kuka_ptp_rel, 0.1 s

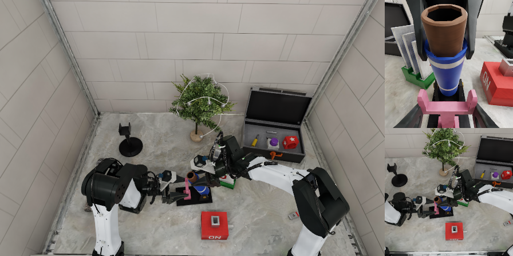R joints 34 102 64 -11 -52 -43, 273 41 150, -11 87 -48, -99 -13 0, 43. L joints -13 115 24 73 69 18, 270 76 84, 11 -99 -11, -99 -11 -2, 62. Camera -129 54 922, 65 -1 -76, 0 -100 1

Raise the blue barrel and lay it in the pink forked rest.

R: GRIP(40.3)
L: PTP_REL {A1 -0.02, A2 0.77, A3 0.06, A4 0.90, A5 0.06, A6 -0.01}
L: GRIP(45.6)
